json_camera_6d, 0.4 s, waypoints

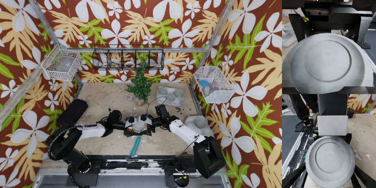R 0 219 795, -86 32 39, 0 -76 65, 89. L -24 236 822, 93 22 28, 1 77 -63, 76. Camera 906, 0 -63 -78
{"right": {"position": [0.000, 0.219, 0.795], "rotation": [-0.505, -0.563, -0.654, 0.005, -0.760, 0.650], "gripper": 0.089}, "left": {"position": [-0.024, 0.236, 0.822], "rotation": [0.355, -0.597, -0.719, 0.014, 0.773, -0.634], "gripper": 0.076}}

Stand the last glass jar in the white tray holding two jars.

{"right": {"position": [-0.005, 0.217, 0.799], "rotation": [-0.499, -0.562, -0.660, 0.010, -0.765, 0.644], "gripper": 0.089}, "left": {"position": [-0.024, 0.236, 0.822], "rotation": [0.355, -0.597, -0.719, 0.014, 0.773, -0.634], "gripper": 0.060}}
